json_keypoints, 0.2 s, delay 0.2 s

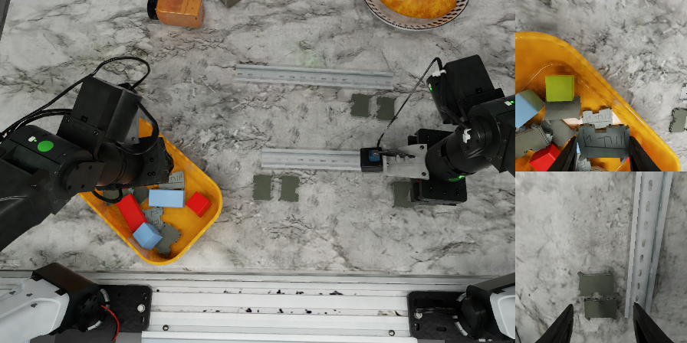R 201 -212 58, 2 19 -98, 100 -4 1, 53. L 219 196 82, 30 -17 -94, 8 -98 20, 46. Camera 7 -6 712, 30 6 -95, 2 -100 -5
{"right": {"points": [198.8, -234.5, 176.4, 164.2, -210.9, 58.1, 237.3, -213.5, 58.9]}, "left": {"points": [182.1, 216.9, 194.0, 221.1, 163.9, 88.3, 215.9, 228.7, 74.7]}}

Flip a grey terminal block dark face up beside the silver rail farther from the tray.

{"right": {"points": [201.8, -232.0, 207.0, 176.8, -172.7, 99.3, 249.0, -184.1, 101.1]}, "left": {"points": [188.8, 242.7, 243.1, 217.4, 156.7, 159.7, 213.2, 203.2, 129.0]}}
